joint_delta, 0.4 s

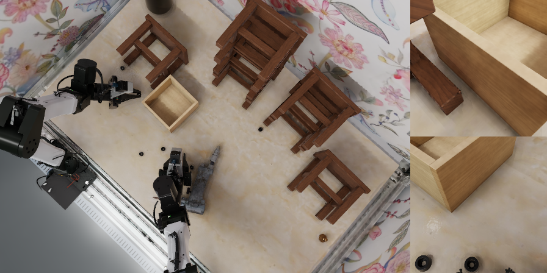R joints 59 102 41 25 18 12, 272 40 49, 67 50 -56, 60 -80 1, 33. L joints 22 97 30 15 55 49, 335 294 40, 64 -62 -46, -71 -70 -4, 14. Camera 277 -71 1146, 10 8 -99, 67 -74 0

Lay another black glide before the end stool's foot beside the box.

R523488479492507515501 L482529505567482459494
